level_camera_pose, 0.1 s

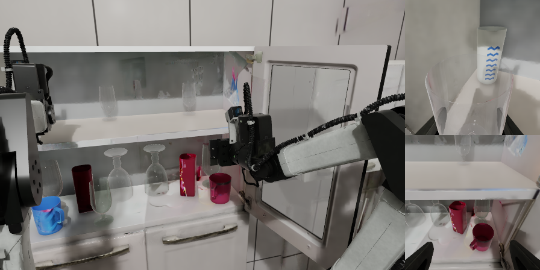R 65 266 722, -29 17 94, 95 0 30, 87. L -457 150 677, -66 12 74, 75 1 66, 58. Camera 528, 0 31 95, 100 0 0
R516566430471517594595500530087 L386538419434512574575501566058

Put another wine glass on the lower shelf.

R516566430470517594595500530088 L386536419434509575575500566017
